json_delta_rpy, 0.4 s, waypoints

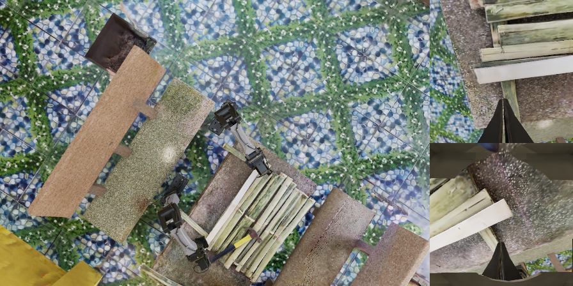R 272 -400 75, 1 -2 -100, -51 -86 1, 1. L 290 150 75, 22 -6 -97, -15 -99 3, 3. Camera 73 126 2012, -2 -1 -100, 83 55 -2

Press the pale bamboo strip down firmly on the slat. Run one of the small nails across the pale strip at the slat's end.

{"right": {"position": {"x": 0.4, "y": 0.6, "z": 0.7}, "rotation": {"roll": -0.1, "pitch": -0.1, "yaw": 0.2}, "grip": 0.00}, "left": {"position": {"x": -7.4, "y": 20.3, "z": -8.7}, "rotation": {"roll": 1.9, "pitch": 1.3, "yaw": 1.9}, "grip": 0.03}}
